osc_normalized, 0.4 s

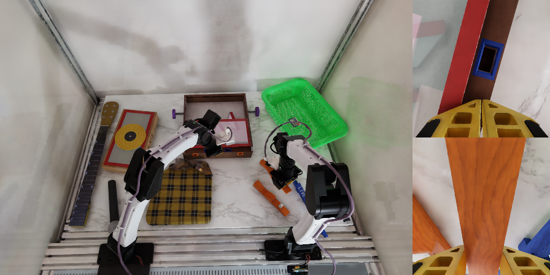R 240 -310 45, -24 -12 -96, 49 -87 -1, 25. L 392 -51 71, 11 -44 -89, -97 -26 1, 0. Camera -104 1 986, 52 0 -85, -2 -100 -1

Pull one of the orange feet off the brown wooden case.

[0.011, 0.005, -0.032, 0.007, -0.008, -0.004, 0.69, -0.053, 0.036, 0.159, 0.017, 0.039, -0.001, 1.00]
